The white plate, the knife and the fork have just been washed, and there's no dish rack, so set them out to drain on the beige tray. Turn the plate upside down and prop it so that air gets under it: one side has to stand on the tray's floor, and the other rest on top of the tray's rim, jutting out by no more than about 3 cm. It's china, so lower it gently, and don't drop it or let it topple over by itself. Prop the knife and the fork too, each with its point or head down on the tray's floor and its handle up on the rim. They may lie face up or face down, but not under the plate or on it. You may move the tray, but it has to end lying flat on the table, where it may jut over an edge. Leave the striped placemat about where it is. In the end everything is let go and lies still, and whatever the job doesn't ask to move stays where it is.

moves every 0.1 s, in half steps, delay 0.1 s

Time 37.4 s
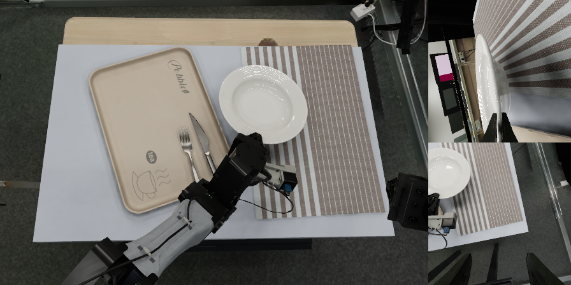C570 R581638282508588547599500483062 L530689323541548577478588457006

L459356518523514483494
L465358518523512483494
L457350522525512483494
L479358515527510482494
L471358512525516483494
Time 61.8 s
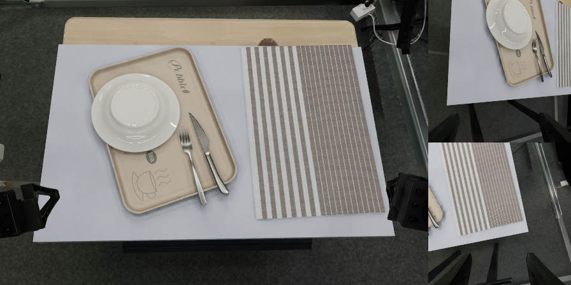C570 R581638282508588547599500483063 L432658280531583547592462506091

done
